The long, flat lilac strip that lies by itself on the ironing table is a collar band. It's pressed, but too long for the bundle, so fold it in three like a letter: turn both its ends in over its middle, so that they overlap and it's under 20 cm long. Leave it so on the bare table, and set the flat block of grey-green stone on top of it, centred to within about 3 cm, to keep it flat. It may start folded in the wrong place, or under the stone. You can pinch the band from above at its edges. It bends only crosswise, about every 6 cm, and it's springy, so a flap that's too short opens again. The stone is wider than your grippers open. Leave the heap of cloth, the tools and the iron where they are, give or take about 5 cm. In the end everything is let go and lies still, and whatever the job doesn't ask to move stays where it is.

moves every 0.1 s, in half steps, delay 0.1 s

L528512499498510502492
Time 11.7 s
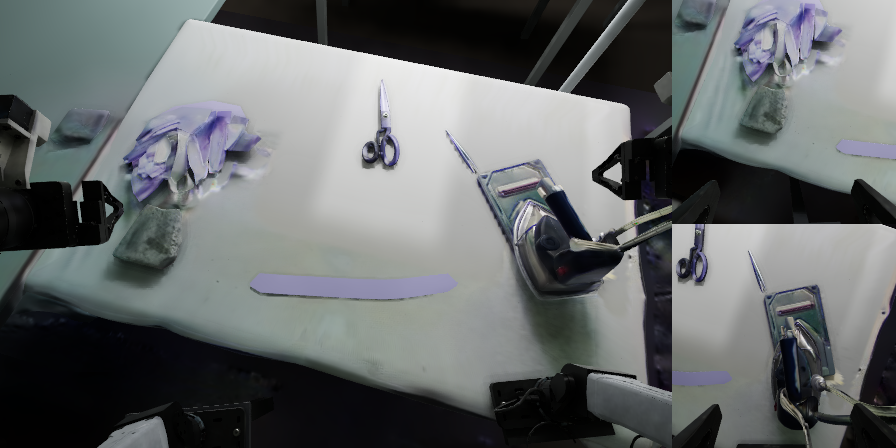C567 R595605312495589544600502509095 L420602299499588547600499505095

L554526499496518504492
L576536496494526506500
L558524493496518506500
L554518493498516506492
L558522495498518506492
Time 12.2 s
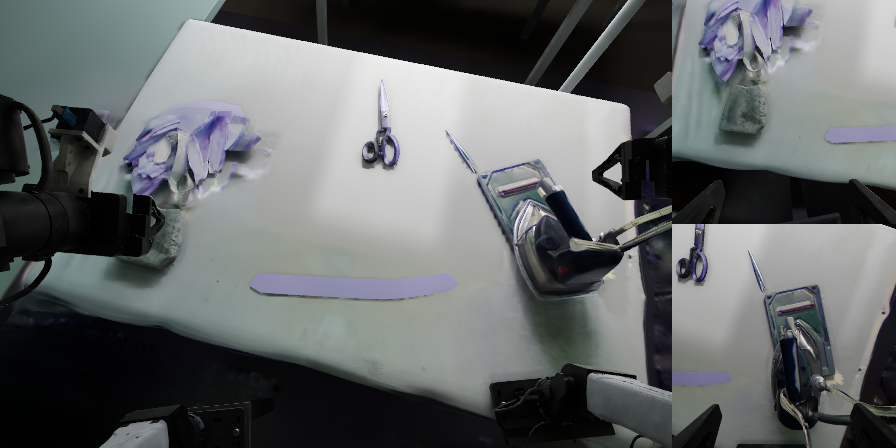C567 R595605312495589544600502509095 L432608299505590543599500489086

L569530491496520508500
L554524493498516506500
L550522495498514506492
L554522495498516506492
L568528495498520508495
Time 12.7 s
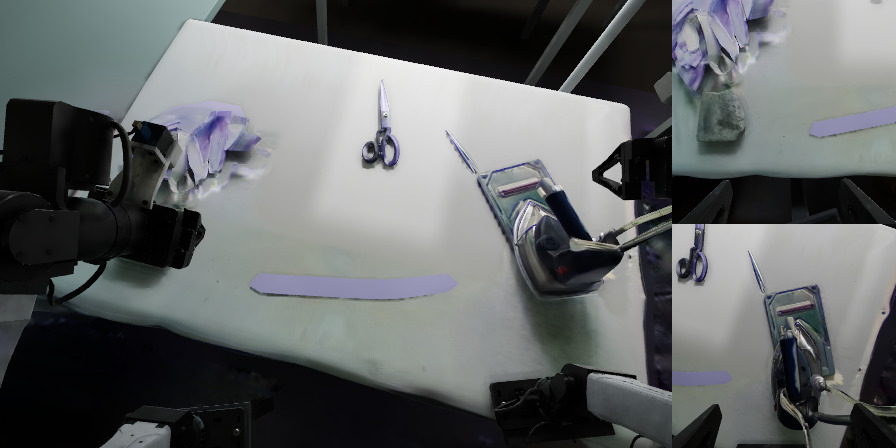C567 R595605312495589544600502509095 L447614298508592538596504472073

L556524495498516506500
L552528499496514506492
L556532501494516508492
L568540501492520508495
L556534499494516508500
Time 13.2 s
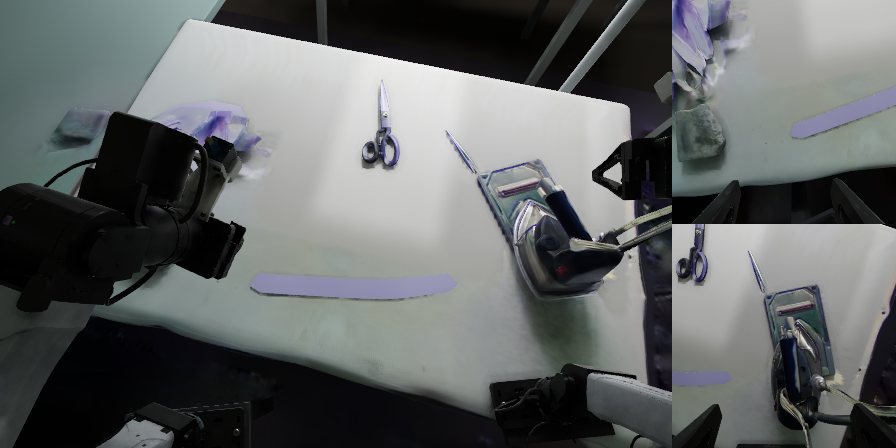C567 R595605312495589544600502509095 L461618297511593535590505457065

L554534499494516508500
L558532499494518508500
L570538500494522508500
L556532499494518508500
L556530501496516506500
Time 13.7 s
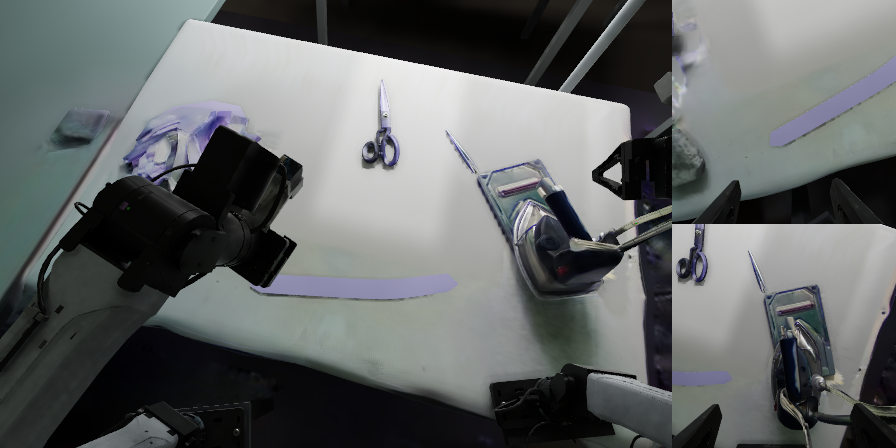C567 R595605312495589544600502509095 L475626296513595528581506442065

L560528501496518506500
L572532502496522508500
L560524503496520506500
L562520505498520506500
L564518505498522504500
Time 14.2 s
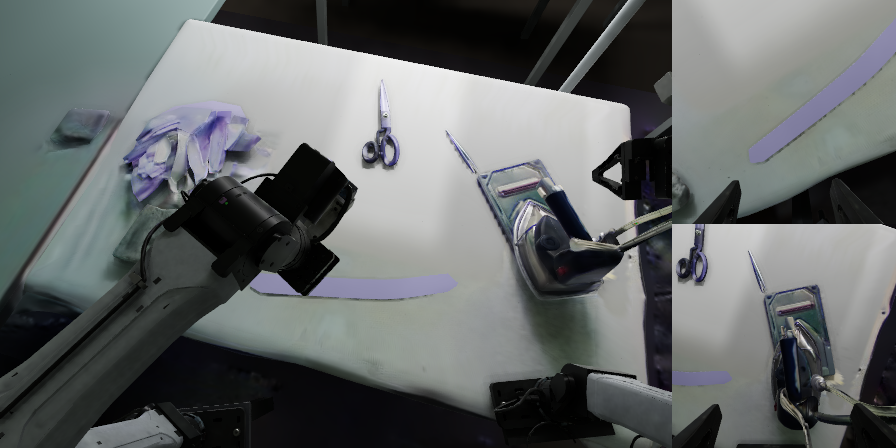C567 R595605312495589544600502509095 L489633295512597521572506431065

L576522504496528506500
L562520499496524506500
L562522499496526506500
L566524497496526504500
L578528498494530506500
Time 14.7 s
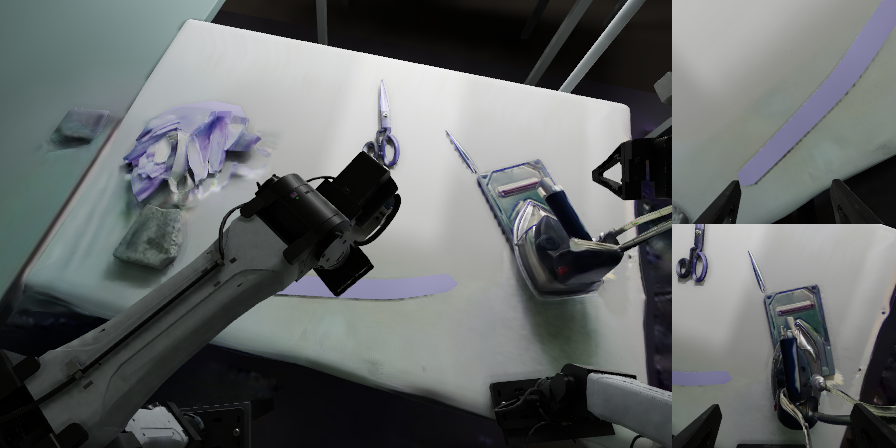C567 R595605312495589544600502509095 L501639296512598517561506421065

L564526495494526506500
L562528495492526506500
L562528493492528506500
L577532492490532505500
L559530487490526505500
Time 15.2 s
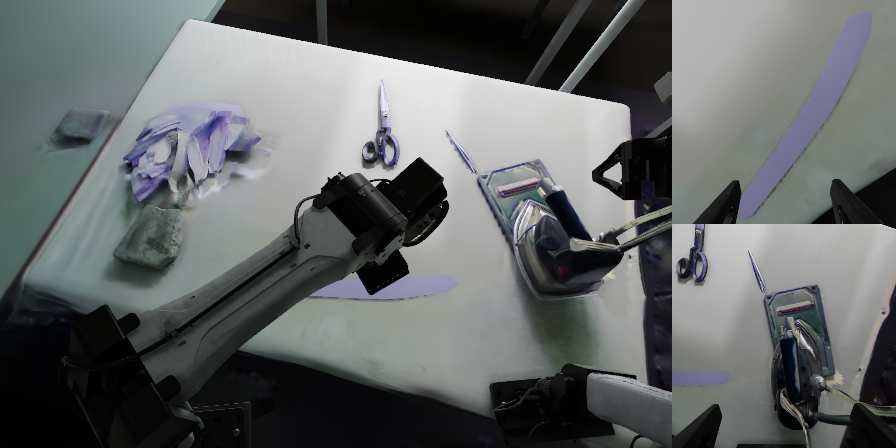C567 R595605312495589544600502509095 L517645297512598513547506412065

L555534483488528507500
L555536483488528509500
L567538485488532509500
L551538483488528509500
L537536476487526511500
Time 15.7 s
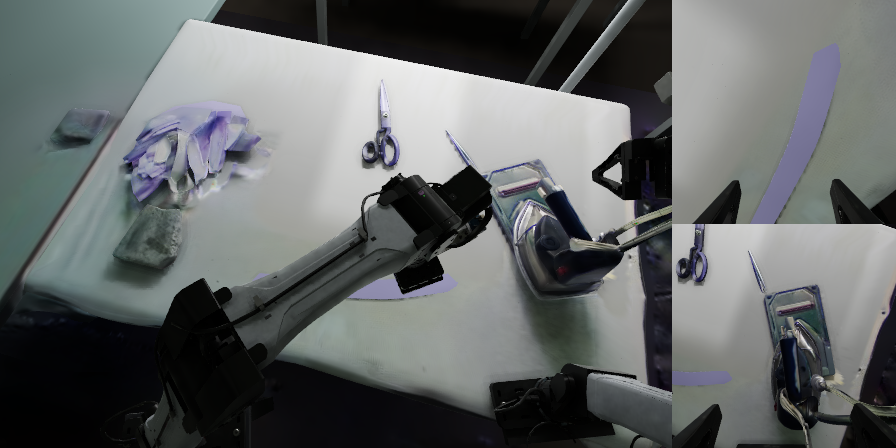C567 R595605312495589544600502509095 L532652297512599509532504405065

L527528479487522511500
L527522483490520509500
L521524483490518509500
L511524479487516511500
L507522478488514509500
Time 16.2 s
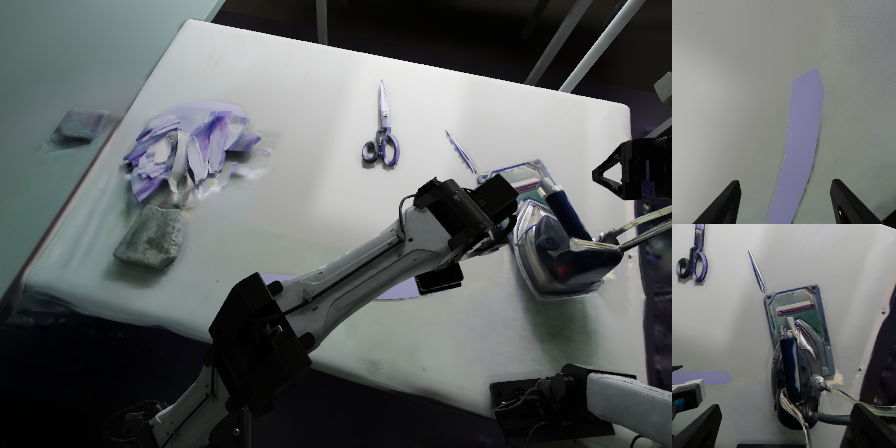C567 R595605312495589544600502509095 L540656297510599505521503402065

L505520480490512509500
L503518480490510509500
L505518480490510509500
L505518482490510509500
L499518480490508509500
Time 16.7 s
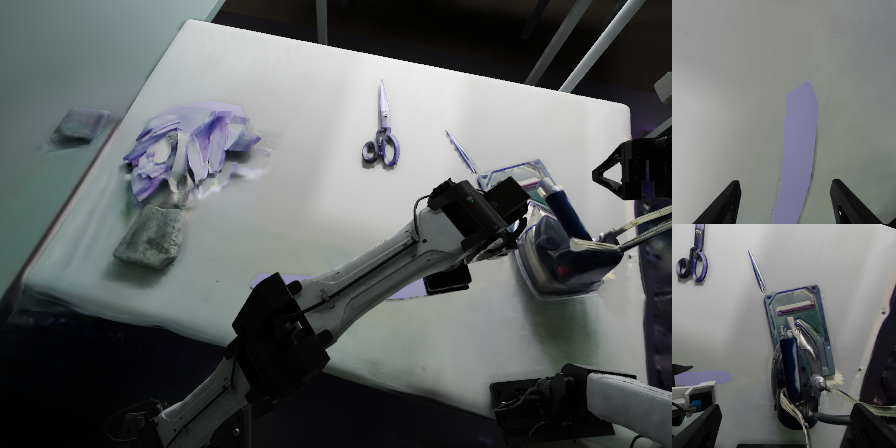C567 R595605312495589544600502509095 L544658296509599504516502401065

L493516480490506509500
L487512479490506507500
L489510481492504508500
L491510484492504506500
L491510484492504506500
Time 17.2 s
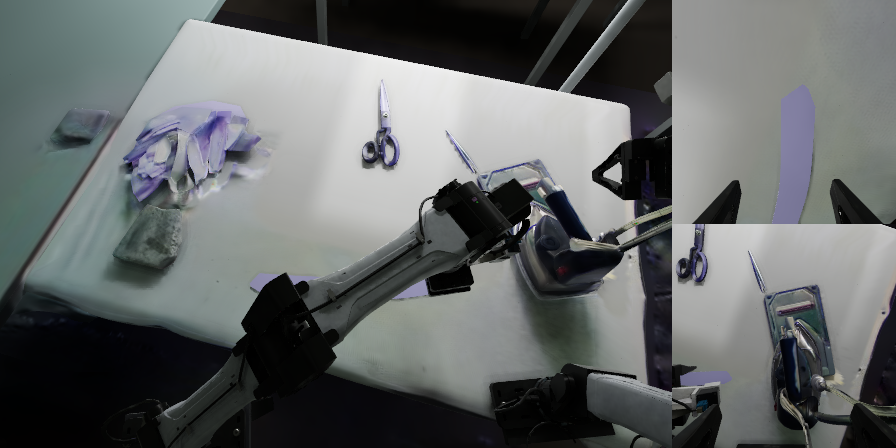C567 R595605312495589544600502509095 L545659296508600502514501401065

L491508486494504506500
L493508490494502506500
L496508494
L498504498
hold
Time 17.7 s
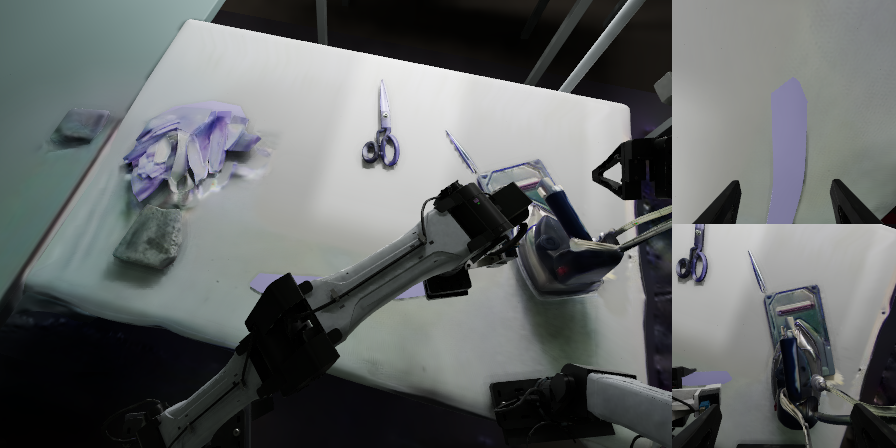C567 R595605312495589544600502509095 L544661294505600498513498401065

L500494502
L502494502
L502494502
L502494502
L502494502
L502494502
L502494502
L502494502
L516520501
L528542499
L530546500
L530560500
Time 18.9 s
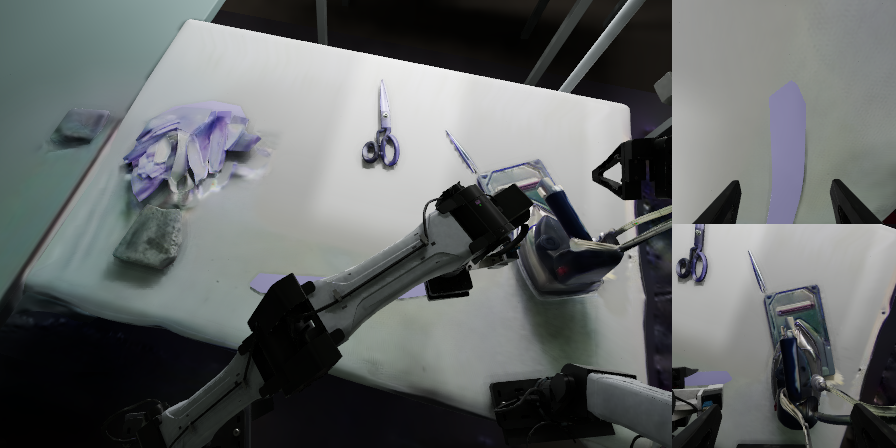C567 R595605312495589544600502509095 L545662294506600499512498401065

L526560499
L526554501
L524548503
L520540501
L514538501
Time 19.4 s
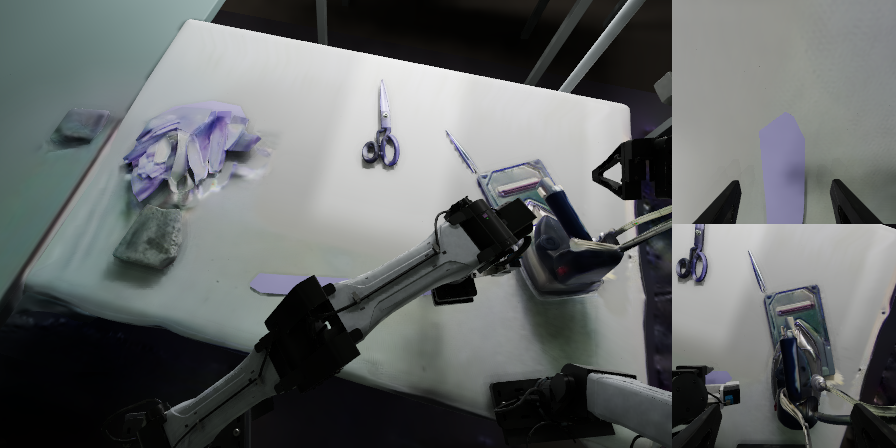C567 R595605312495589544600502509095 L550671293505600498511498401065

L508536502
L506536502
L500542500
L496542498
L496540498
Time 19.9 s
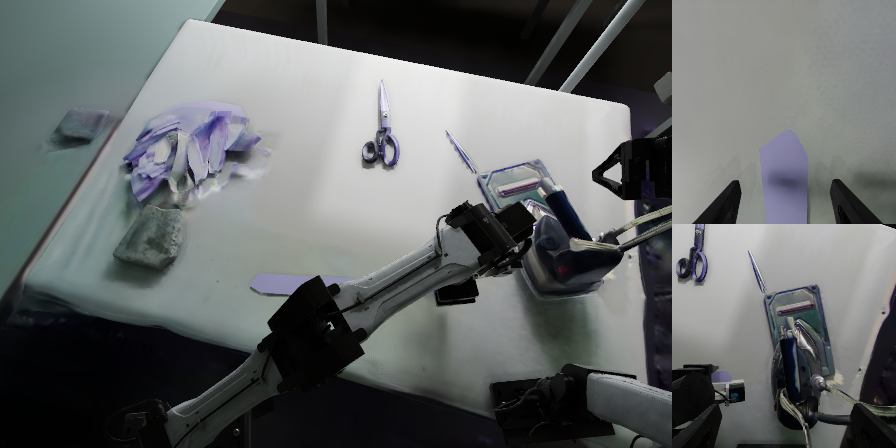C567 R595605312495589544600502509095 L551674293506600499511498401065

L500528500500496502463
L498526500500496502463
L496526498500496504480
L494524498500496504493
L494520498500496504493
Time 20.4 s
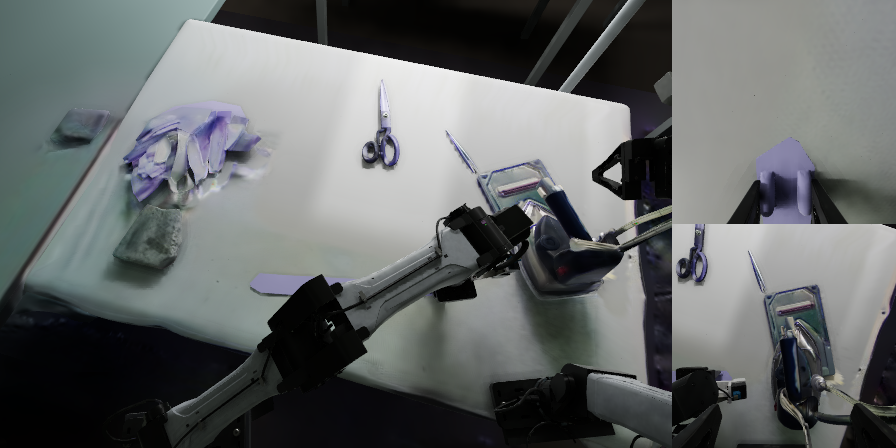C567 R595605312495589544600502509095 L551675294507600499511498401035

L494520498500496504493
L494520498
L496520498
L494518498
L496518496
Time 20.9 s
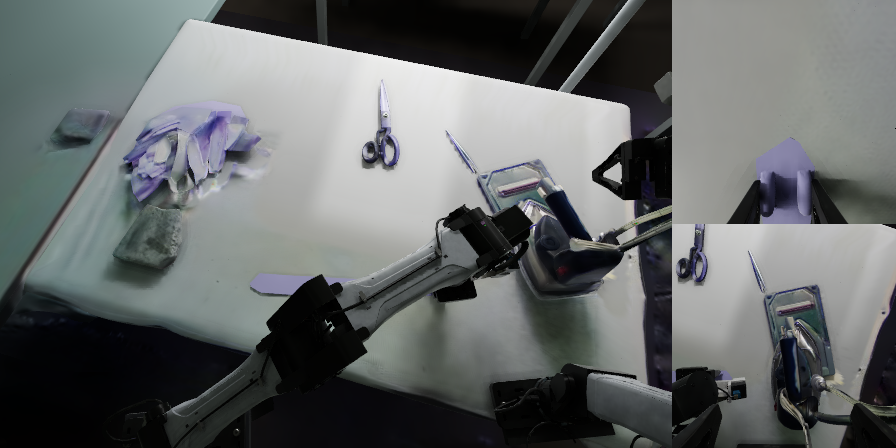C567 R595605312495589544600502509095 L551675294507600500512499401035

L496518496
L494518496
L494518498
L494518496
L494518498
L494518498
L494518496
L496518496
L494518496
L492486496498500498490
L490454495498500492490
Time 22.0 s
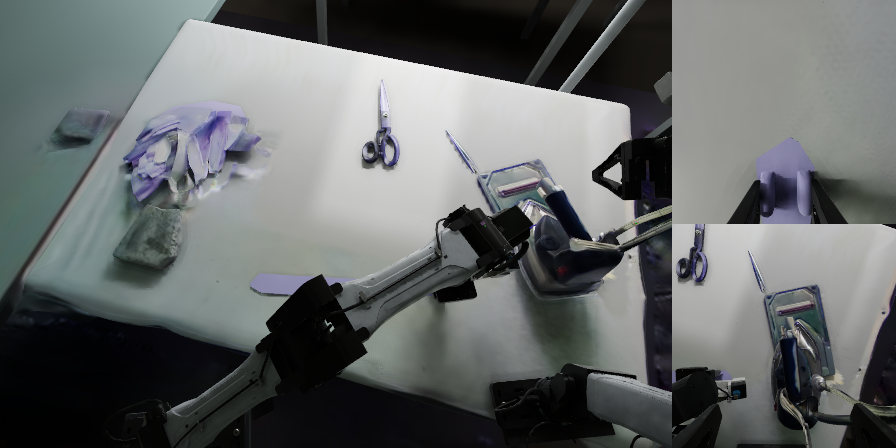C567 R595605312495589544600502509095 L551675294507600500513499401035

L486432495501502478490
L486410495502504462490
L500394500505506446490
L523384519511506432490
L538390532514508427490
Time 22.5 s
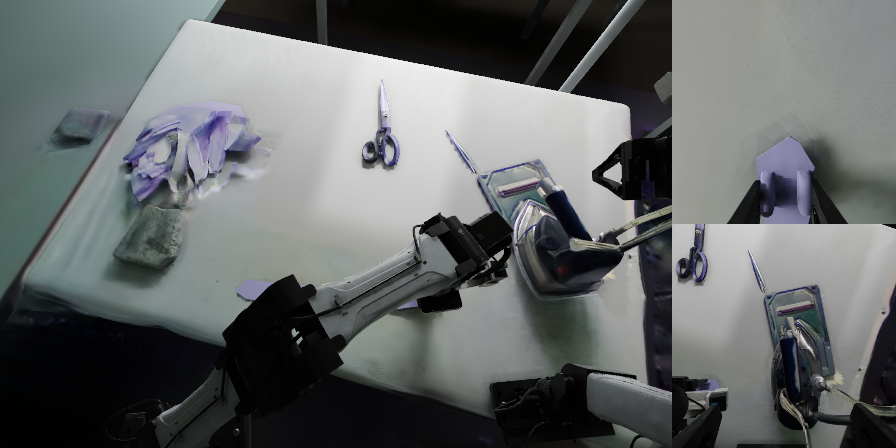C567 R595605312495589544600502509095 L545670288516599497512495401035

L545404528514510427490
L547412524514514427490
L547414522514514427490
L547410524516514425490
L547404528516514423490
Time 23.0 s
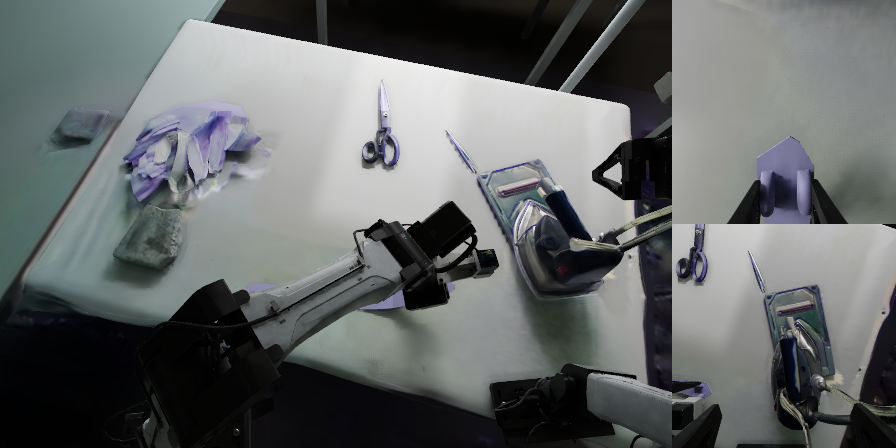C567 R595605312495589544600502509095 L545663289547588498509493401035

L543404528516512421490
L539404528518512421490
L531404524518510421490
L527400523518508421490
L519398523518506419490
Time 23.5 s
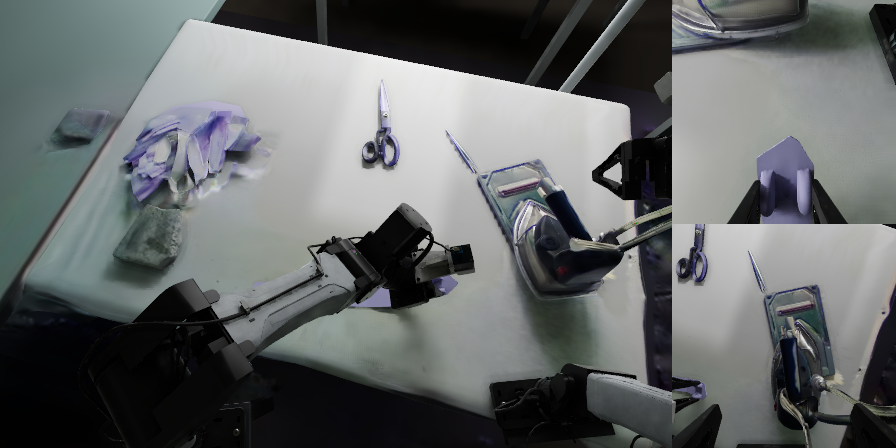C567 R595605312495589544600502509095 L546661290574567497504491400035

L515396525518504419490
L511398525518504419490
L511400523520504421490
L513408521519504435490
L513426517518504455490
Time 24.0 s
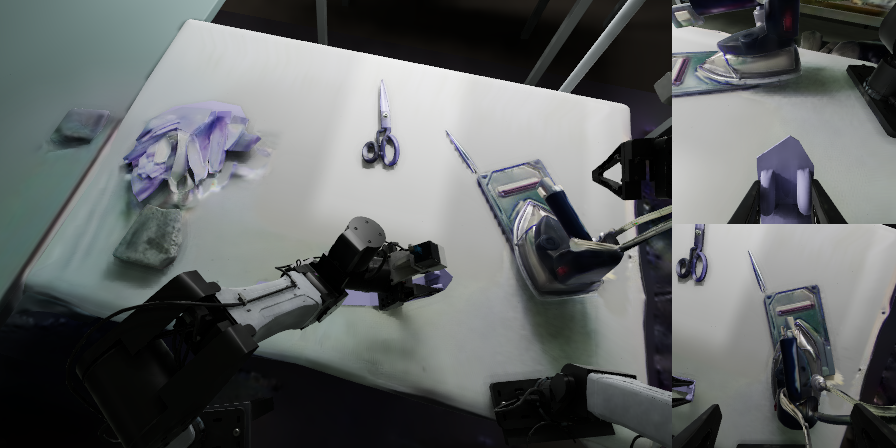C567 R595605312495589544600502509095 L544657291593537499503491400035

L503444516516504463490
L491458516516504465490
L475488513511502475490
L469504512511502481490
L465498512513502485490
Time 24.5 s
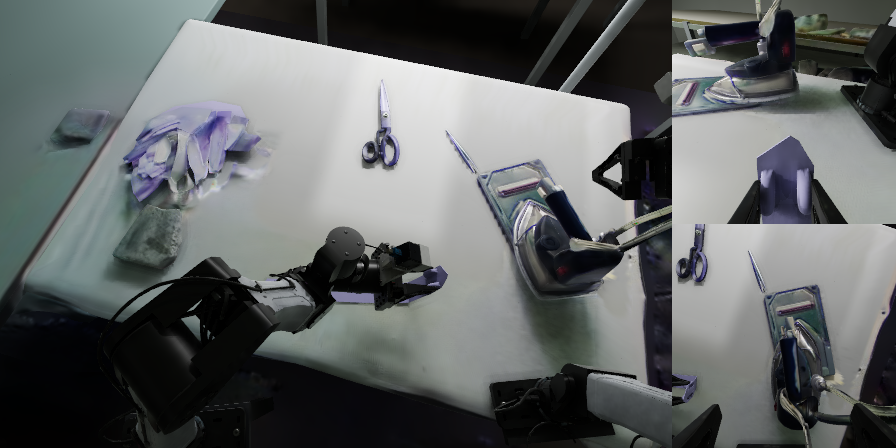C567 R595605312495589544600502509095 L541657291598522500501493400035

L461496512513502485490
L453496512513502487490
L451494512515504487490
L465486510515504489490
L474488509515504489490
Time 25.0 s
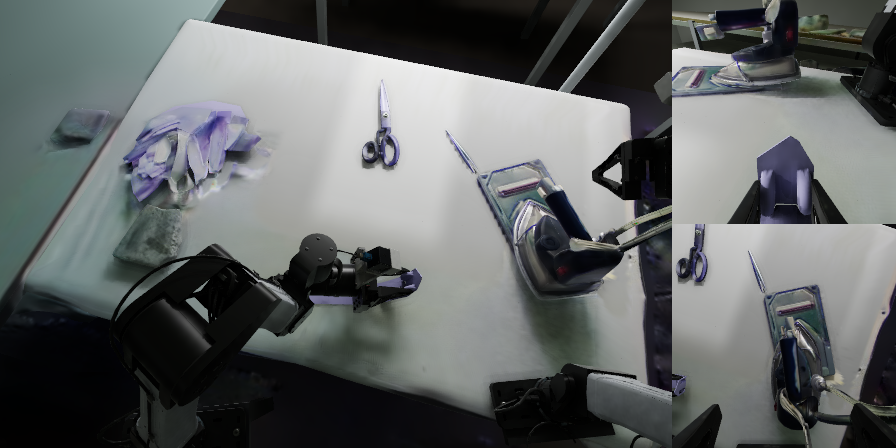C567 R595605312495589544600502509095 L532662291598520501502492400035

L480490507516506491490
L478498507514504491504
L482496509514504493490
L486494509514504491493
L492492510516504491493
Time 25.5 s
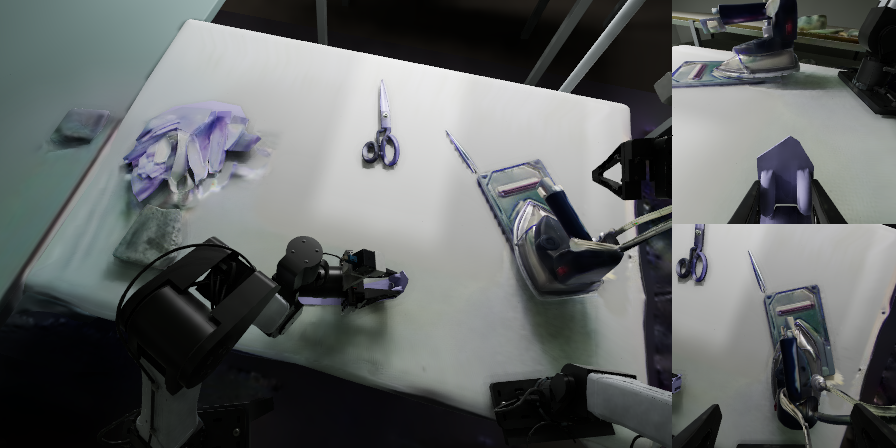C567 R595605312495589544600502509095 L528664291598519500502491400035

L492494510516502493493
L490496509514502493490
L489494511514502493490
L491492514514502493490
L495488512514502493504
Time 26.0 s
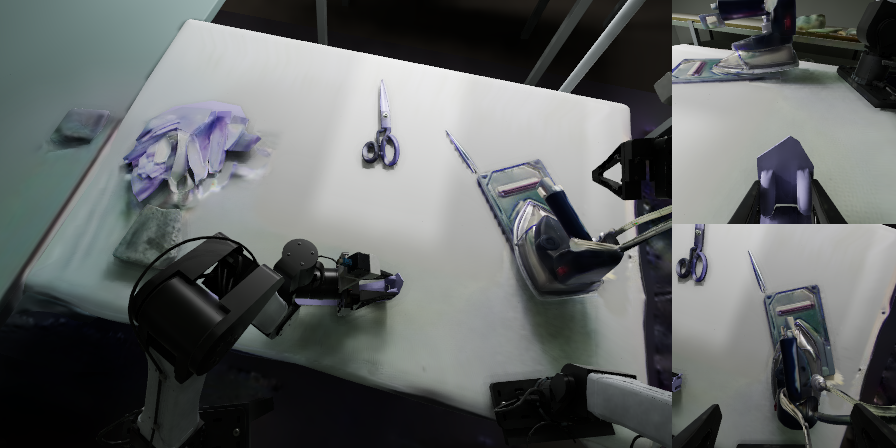C567 R595605312495589544600502509095 L526667291598518500501492400035

L497482510514502493500
L499482510514502493490
L499484510514502495490
L499484512514502495490
L499486510512502495504
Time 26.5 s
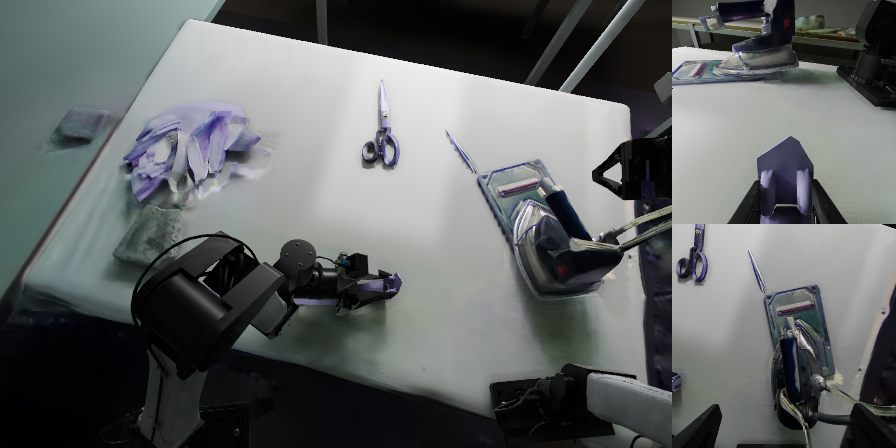C567 R595605312495589544600502509095 L526667291598517500501494400035

L501488510508502496500
L504490508506500496490
L504494506
L502498502500500500504
hold
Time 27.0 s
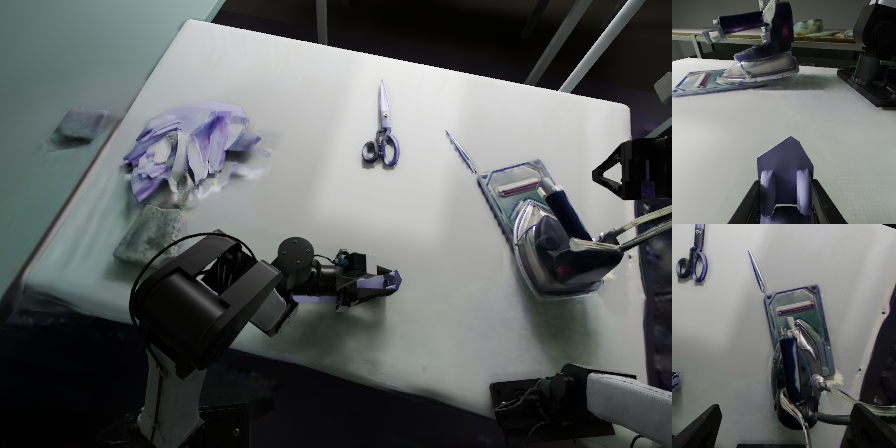C567 R595605312495589544600502509095 L526665292599515500500499400035

L500502500498500500490
hold
L498502500498500502504
hold
L500500500498500500490
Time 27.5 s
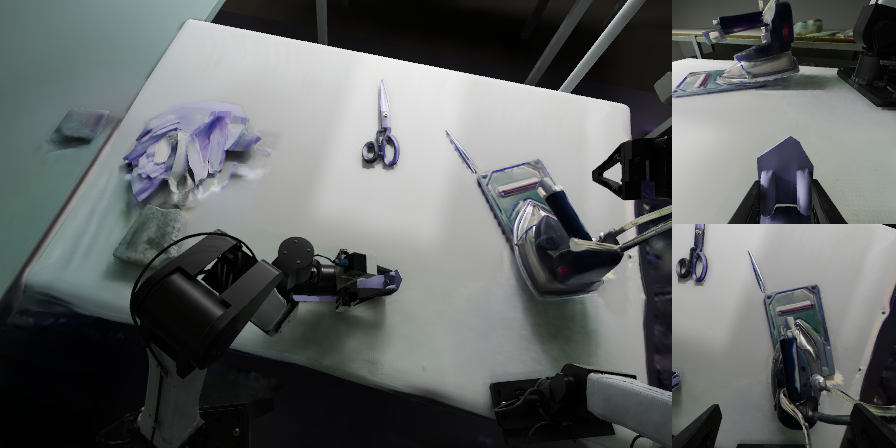C567 R595605312495589544600502509095 L526665292599515500500499400035

hold
L500500500500500500504
L512478501
L524458501500500500490
L544436502500500496490
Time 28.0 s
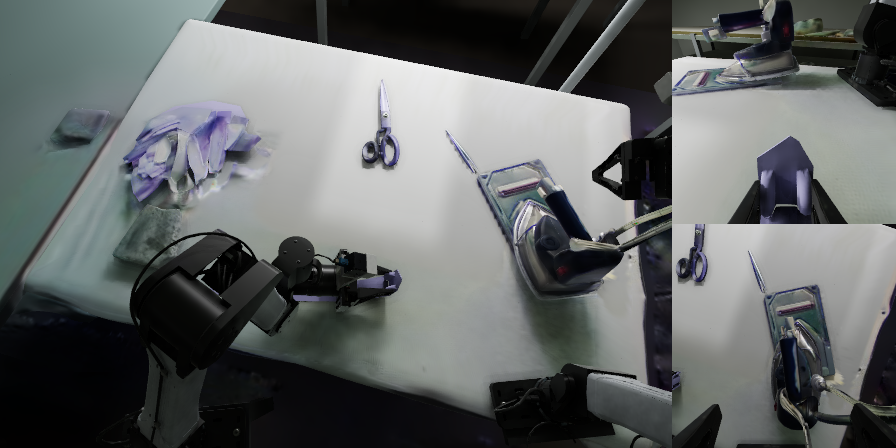C567 R595605312495589544600502509095 L526665292599516499500497400034

L558416505503498490504
L572422502501496488500
L574434502497494490490
L572446506495494488490
L570450510497492488504
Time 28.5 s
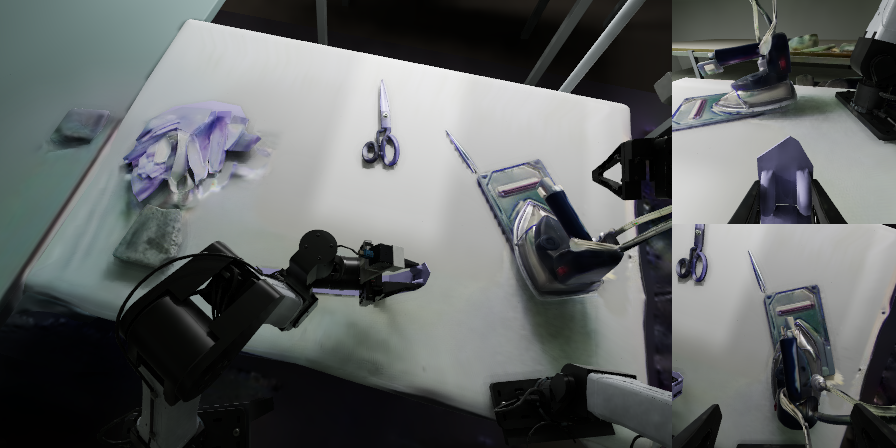C567 R595605312495589544600502509095 L539652292600509497497500400034

L558464511497492488500
L546482508496492492490
L528498505494494496490
L514500505496494498504
L498498504498494496500
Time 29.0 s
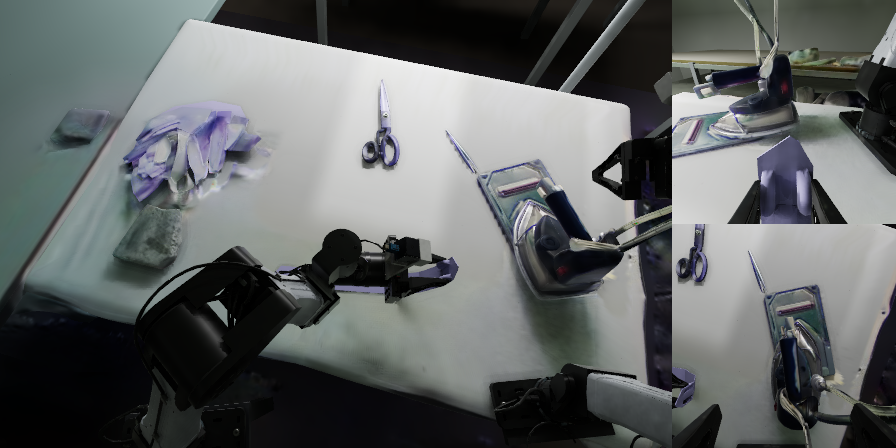C567 R595605312495589544600502509095 L546648293600505498498499400034

L486500503498494496490
L478508501
L472518497498496498504
L468520500
L470518500500498498490
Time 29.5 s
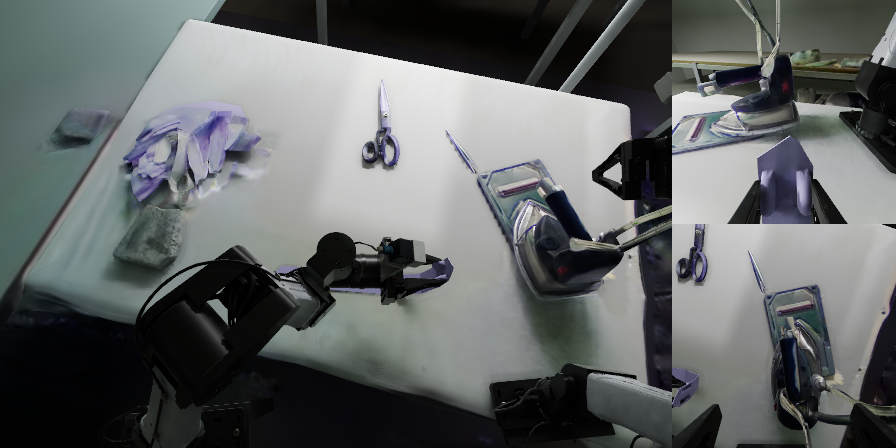C567 R595605312495589544600502509095 L544649293600504499499499400034

L474516497
L482510495500500498504
L484510493
L484512493498500500490
L482514495
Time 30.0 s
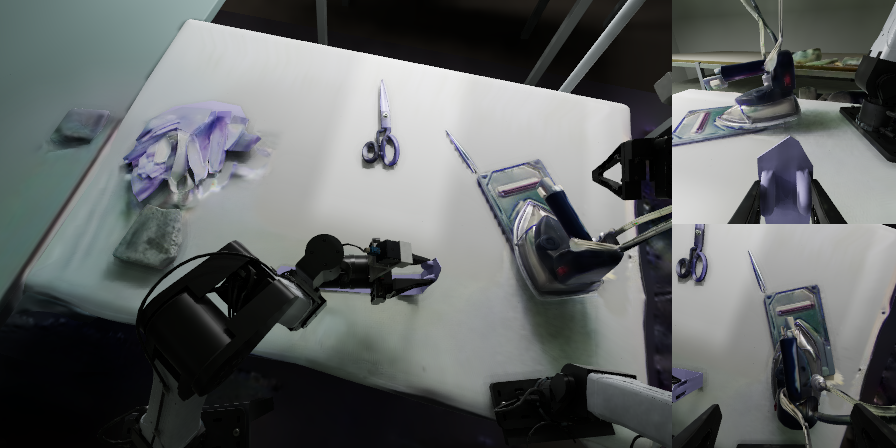C567 R595605312495589544600502509095 L540651293600503500500499400034

L480518495498500500504
L486514495
L490512493
L494506494500500500490
L494506494
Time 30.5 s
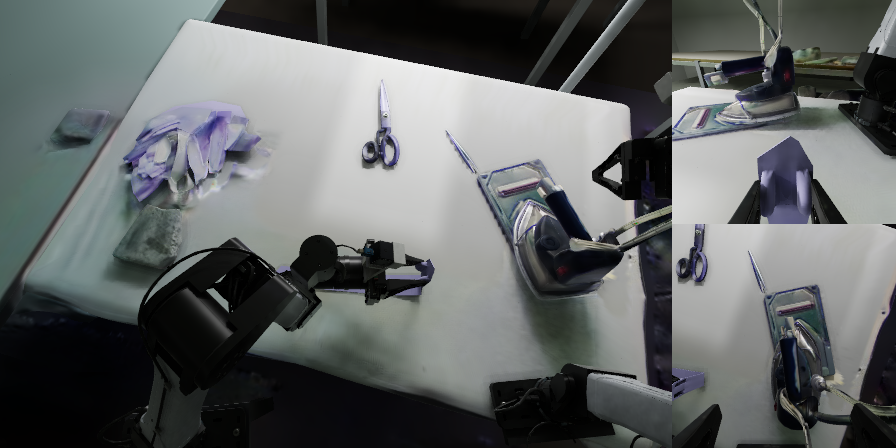C567 R595605312495589544600502509095 L538652293600503499499499400034

L494506496498498500504
L494506496
L496504498
L498504500498498500490
hold
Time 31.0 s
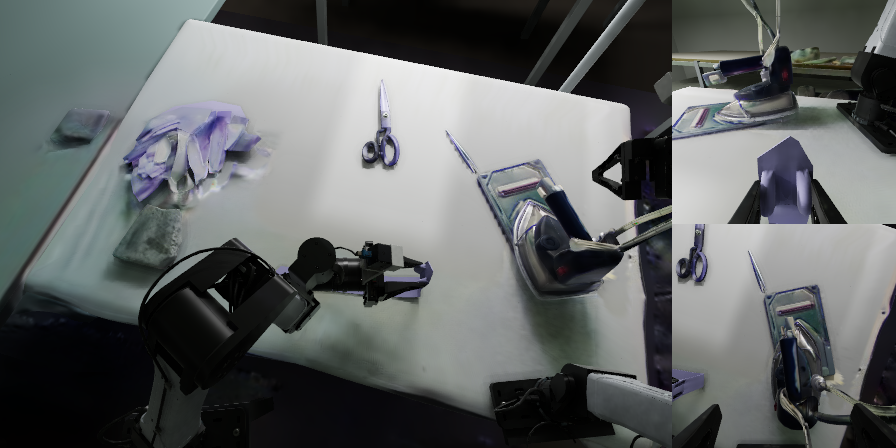C567 R595605312495589544600502509095 L537653292600503499499499400034

L500502502498498500504
hold
hold
hold
L494510502500500502490
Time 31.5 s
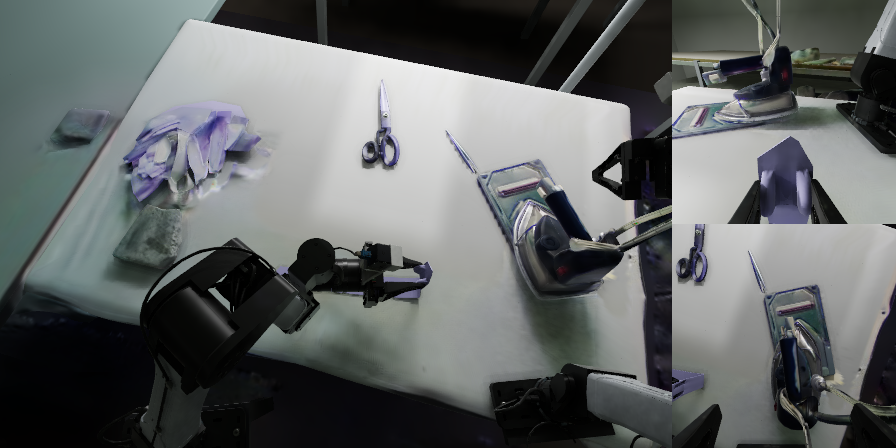C567 R595605312495589544600502509095 L537653292600503499499498400034

L486520501500500504490
L474526501502500508504
L466526500501500510500
L464526496503502512500
L466524492503504514500
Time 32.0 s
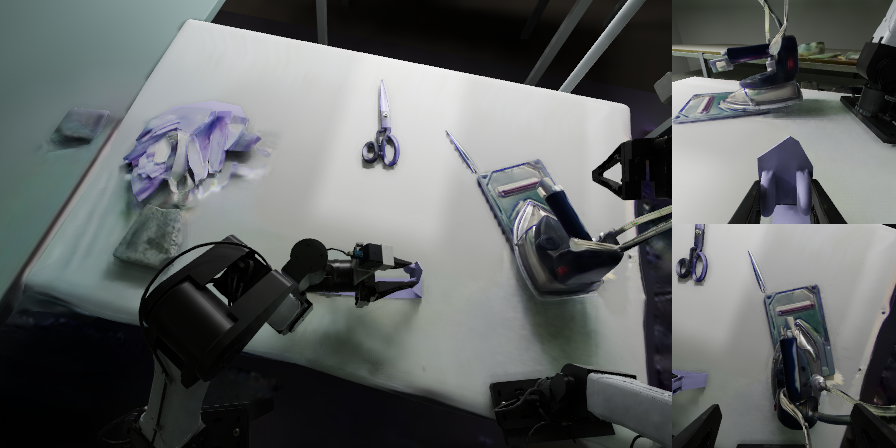C567 R595605312495589544600502509095 L533657293600507502502496400034

L478512491505506510500
L482506491506506508490
L486498493508508504504
L486496493508508504500
L488494495508506502500
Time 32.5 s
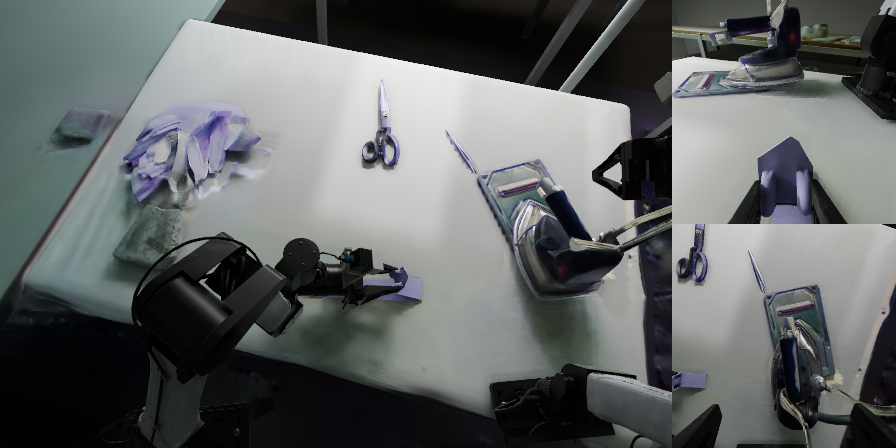C567 R595605312495589544600502509095 L528664293599514502503495400034

L492494494508506504500
L494496494508506504500
L494496494508506504500
L494494496506506504500
L496490496506506502500
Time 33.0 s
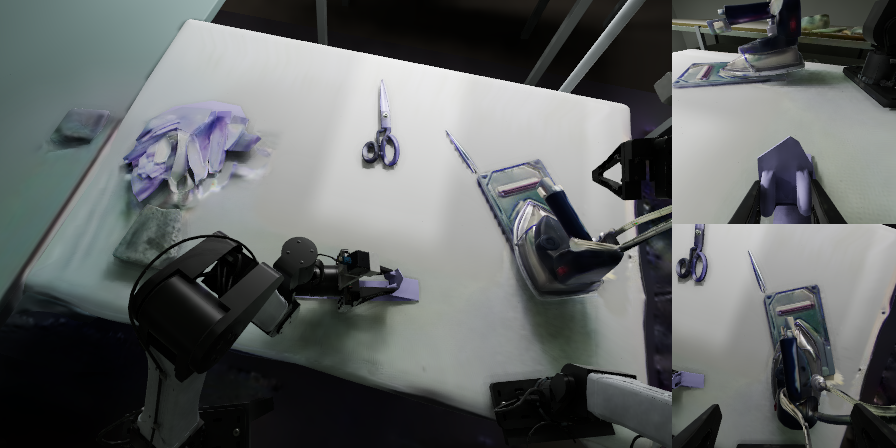C567 R595605312495589544600502509095 L526667293598518502503495400034

L498484496506506500500
L500480496506508498500
L502480496506506498500
L502478496506506498500
L502476496508506498500
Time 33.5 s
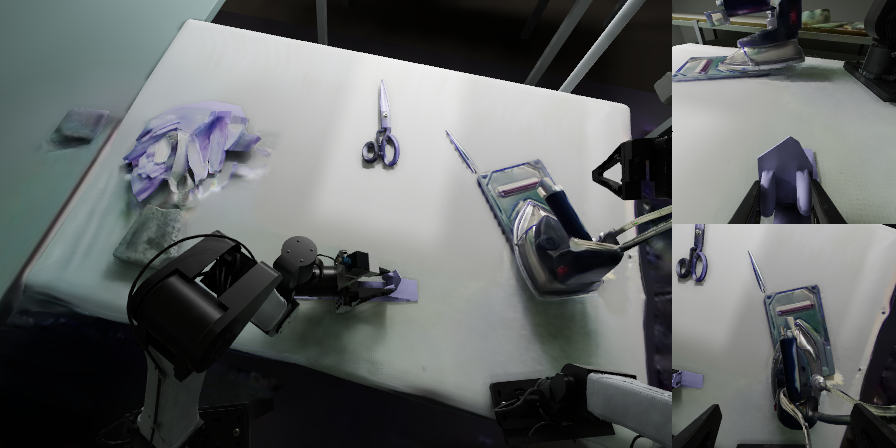C567 R595605312495589544600502509095 L526668293598520502503495400034

L502480496506506496500
L502490496504504498500
hold
hold
hold
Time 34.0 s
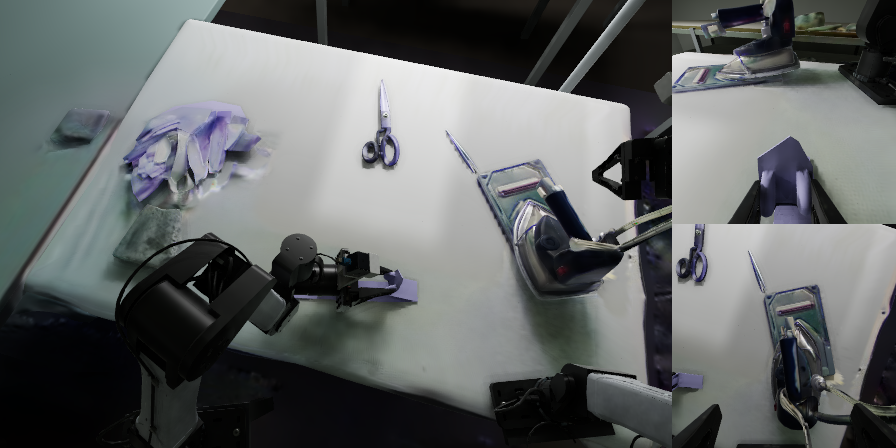C567 R595605312495589544600502509095 L526665292598519500500498400034

hold
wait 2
L500500502500500500531
L500500502500500500531
L500500502500500500519
hold
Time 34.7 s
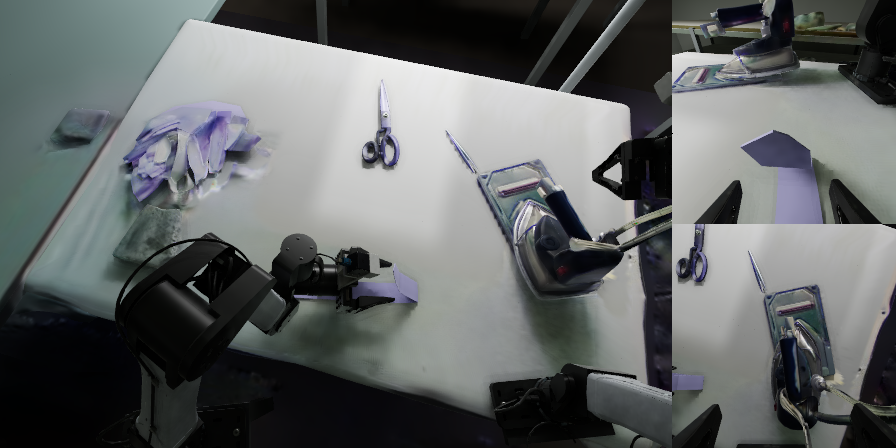C567 R595605312495589544600502509095 L526665292598519500500498400064

hold
hold
L478482509498496502508
L453466516494494506508
L435450521494490508500
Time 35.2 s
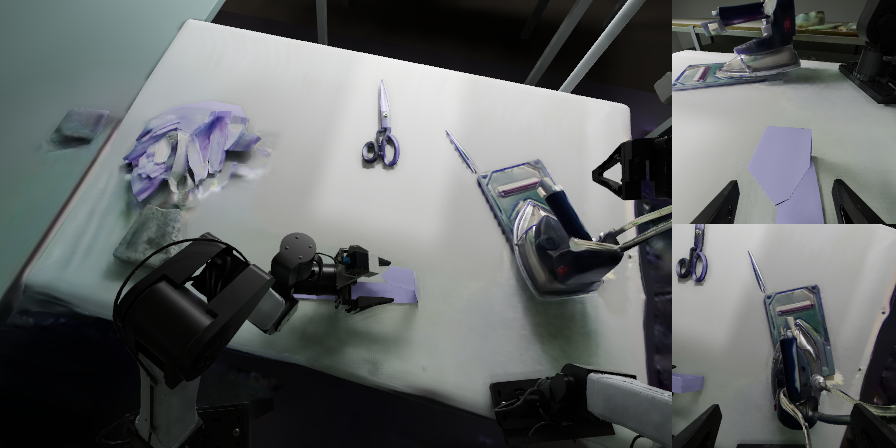C567 R595605312495589544600502508095 L524664293598520501501497400069

L425456516485486515508
L421480508475482523508
L438508497471486523505
L432522497467482526509
L426528498462478530508
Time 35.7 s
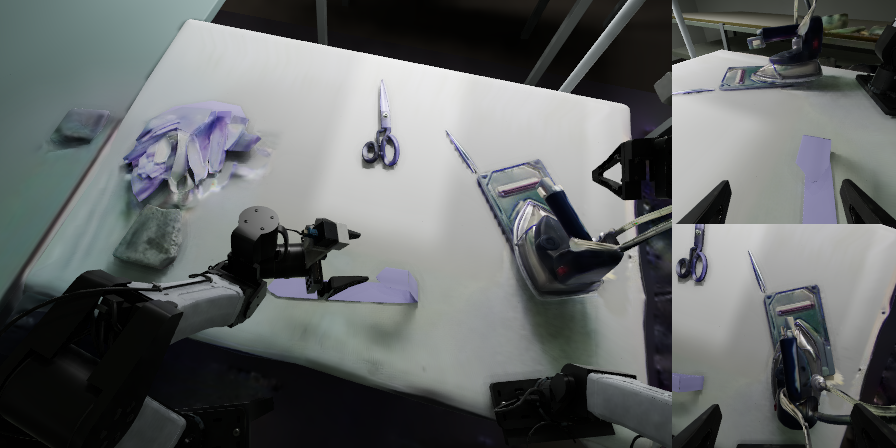C567 R595605312495589544600502508095 L511652300596525511513494401081

L434524499469480526505
R472512495498490498492 L438518503473480525508
R446526491496480496492 L442520505473480525508
R425536486496474494500 L435516513473478527505
R444522489500482496500 L451508510481484521500
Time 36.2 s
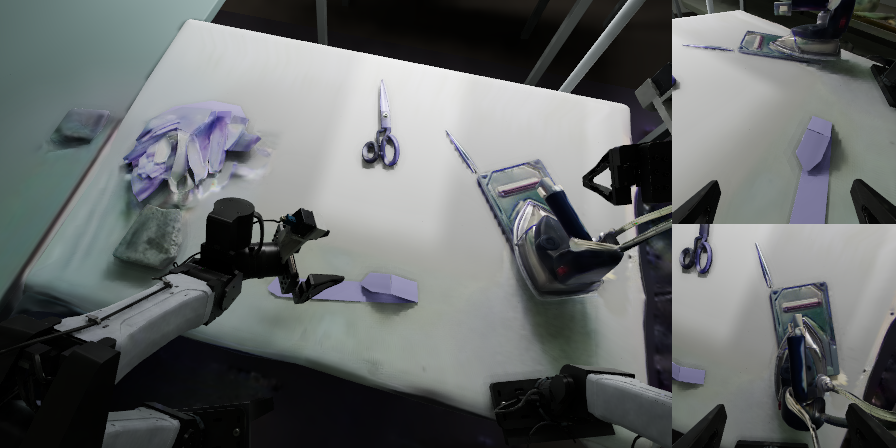C567 R588609310491591540598501518087 L497653302589541519529480407094

R448516491502484494492 L451508510483484521500
R444518493504482494492 L446512507479482521500
R424528490500474494500 L435510513477478523500
R446520493502482496500 L451504510483484519500
R448518497502484496492 L452504506483486519500
